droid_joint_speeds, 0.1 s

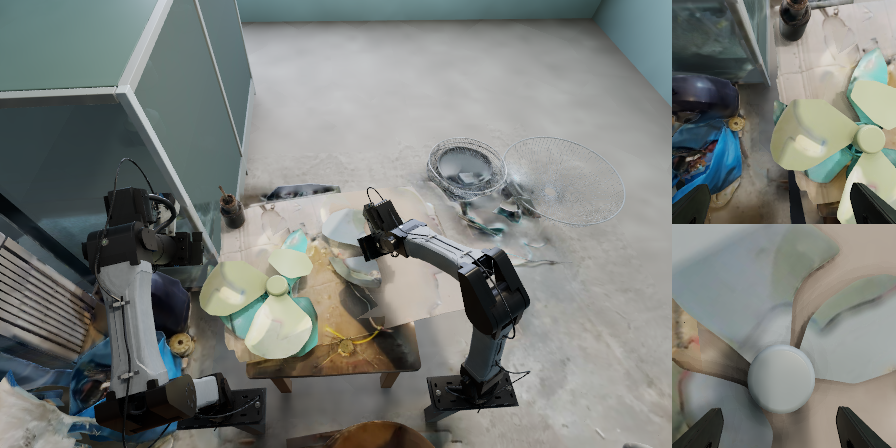R joints 28 106 73 -28 5 8, 398 -110 76, 46 14 -88, 33 -94 2, 74. L joints 12 76 97 -83 5 11, 273 354 305, 47 1 -88, 1 -100 0, 92. Camera -142 31 987, 56 -3 -83, -6 -100 -1

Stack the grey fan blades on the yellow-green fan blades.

[0.00, 0.04, -0.01, 0.03, -0.01, 0.00, 0.20, 0.00, 0.00, 0.00, 0.00, 0.00, 0.00, 0.00]
